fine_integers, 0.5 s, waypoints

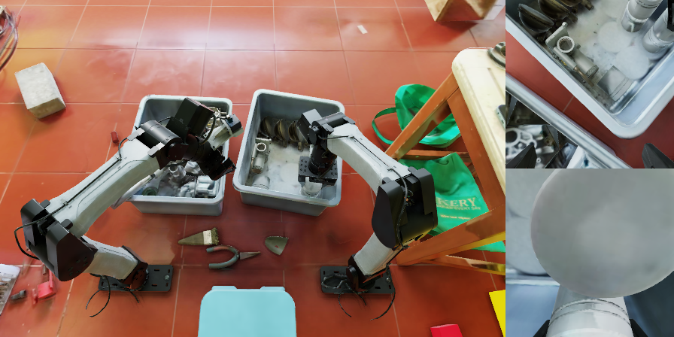R 252 -190 109, -12 2 -99, -12 -99 0, 54. L 280 64 215, 31 -47 -83, -83 -56 0, 82. Camera -121 -12 903, 47 0 -88, 1 -100 1
25206,-18990,10923,-31219,1864,1874,5421,27966,6364,21531,24346,-12961,7500,8177

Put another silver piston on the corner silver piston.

25308,-18945,10564,-31206,1808,1786,1329,27964,6367,21536,24370,-12963,7492,8206
